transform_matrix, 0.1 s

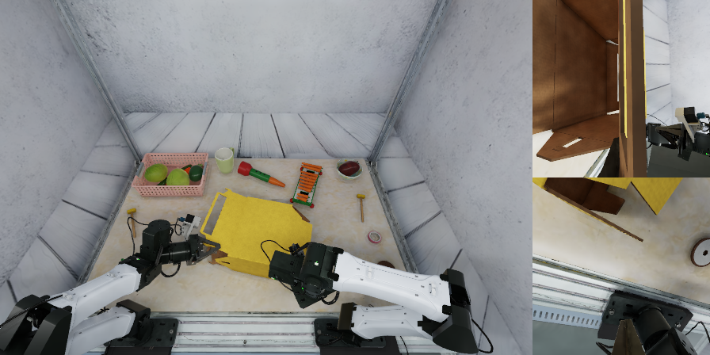R 77 -186 150, 15 -12 -98, 37 -91 17, 0. L 212 97 140, 31 -89 -34, -9 -38 92, 2. Camera -145 -56 875, 66 0 -75, 0 -100 1
right matrix: 0.918 0.369 0.149 0.077 0.387 -0.914 -0.125 -0.186 0.090 0.172 -0.981 0.150; gripper: 0.000
left matrix: 0.947 -0.089 0.309 0.212 0.255 -0.378 -0.890 0.097 0.196 0.921 -0.336 0.140; gripper: 0.002

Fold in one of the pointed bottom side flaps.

right matrix: 0.862 0.275 0.426 0.098 0.325 -0.945 -0.047 -0.170 0.390 0.179 -0.903 0.132
left matrix: 0.944 -0.086 0.319 0.214 0.263 -0.389 -0.883 0.098 0.200 0.917 -0.345 0.140; gripper: 0.000
